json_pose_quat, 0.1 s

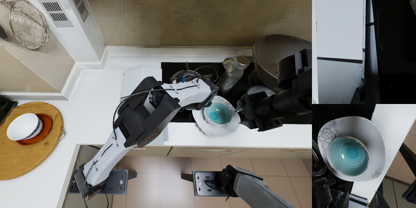R 203 -270 163, 19 6 -98, -95 -25 -20, 36. L 330 -18 34, 39 61 -68, 2 -75 -66, 9. Camera 39 10 554, 48 2 -88, 1 -100 -1
{"right": {"position": [0.203, -0.270, 0.163], "rotation": [0.081, -0.789, 0.607, -0.059], "gripper": 0.036}, "left": {"position": [0.330, -0.018, 0.034], "rotation": [0.349, -0.915, 0.063, -0.191], "gripper": 0.009}}

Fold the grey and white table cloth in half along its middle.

{"right": {"rotation": [0.082, -0.789, 0.606, -0.059]}, "left": {"gripper": 0.000}}
